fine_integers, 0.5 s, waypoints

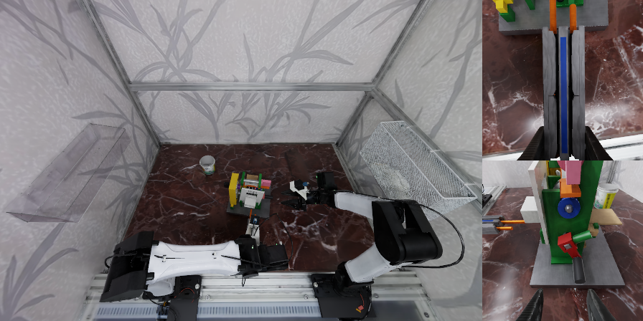R 306 -133 110, 16 93 -34, 99 -17 0, 44. L 113 28 108, 44 -4 -90, -19 -98 -5, 36. Camera -51 61 800, 64 -1 -77, -1 -100 0
30644,-13292,11028,-16066,-13582,-11225,4386,11323,2817,10825,-30343,3057,-7149,3585

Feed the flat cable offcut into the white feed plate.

30656,-13302,11001,-16067,-13585,-11222,4428,9539,4259,11034,-30196,2951,-6639,2482
